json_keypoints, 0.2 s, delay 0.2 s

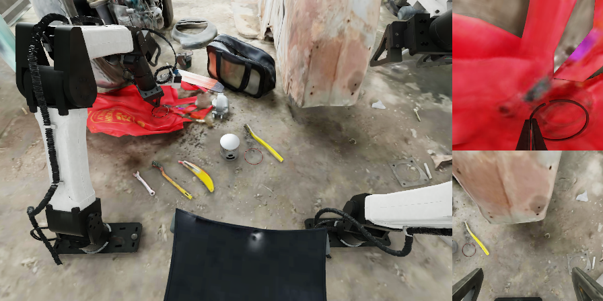R 272 -358 312, 47 0 -88, -2 -100 -1, 93. L 447 236 25, 3 -5 -100, -87 -50 0, 2. Camera -94 4 560, 53 -2 -84, -2 -100 1
{"right": {"points": [215.7, -358.2, 417.7, 273.0, -301.6, 312.2, 270.7, -414.8, 311.1]}, "left": {"points": [443.3, 241.9, 144.8, 437.6, 230.7, 25.0, 456.7, 241.7, 25.1]}}

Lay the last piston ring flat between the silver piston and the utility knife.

{"right": {"points": [215.3, -358.0, 417.7, 272.7, -301.1, 312.3, 270.4, -415.0, 311.1]}, "left": {"points": [357.9, 145.8, 190.2, 354.1, 134.3, 70.4, 369.7, 146.9, 70.3]}}
